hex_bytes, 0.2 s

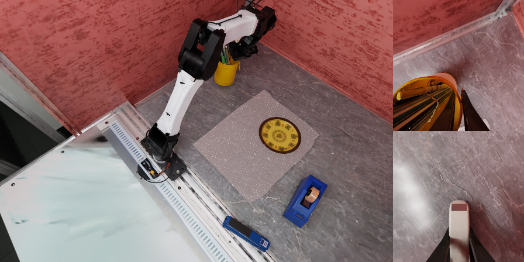R 666 708 84, -14 88 46, 95 -1 31, 25. L 159 634 706, -13 90 41, 95 0 31, 13. Camera 738, -1 87 49, 100 2 0

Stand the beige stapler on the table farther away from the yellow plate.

7F88017FA7F78017FBFFF7EA7FF82E83480F7A8FFF
